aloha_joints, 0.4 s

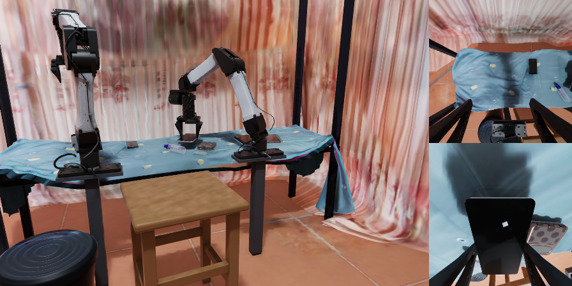R joints 36 115 83 -59 0 64, 296 -101 49, -1 0 -100, -47 -88 1, 74. L joints 14 76 97 -82 6 12, 276 372 316, 49 2 -87, 1 -100 -2, 95. Camera -1072 228 367, 92 -31 -25, -32 -95 0
[0.248, 1.327, 1.690, -1.436, 0.104, 0.211, 1.00, 0.634, 2.001, 1.452, -1.030, 0.000, 1.126, 0.78]

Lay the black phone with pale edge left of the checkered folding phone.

[0.248, 1.327, 1.690, -1.436, 0.104, 0.211, 1.00, 0.634, 2.026, 1.401, -0.963, 0.002, 1.127, 0.58]
